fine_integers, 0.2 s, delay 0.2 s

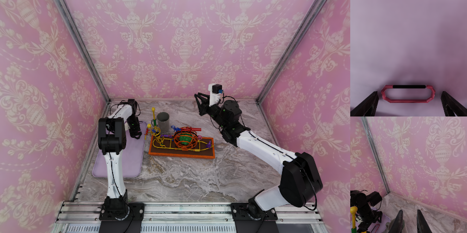R 421 -50 362, 82 57 6, 57 -80 -18, 20. L 444 309 19, 1 -2 -100, 95 32 0, 86. Camera -120 58 882, 63 0 -78, 0 -100 0
42054,-5009,36180,-17982,-3874,-17994,1966,44410,30892,1853,18215,25370,-171,8599

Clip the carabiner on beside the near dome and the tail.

42067,-5036,36196,-17984,-3865,-17975,2048,44299,31162,1433,18164,25530,36,8480
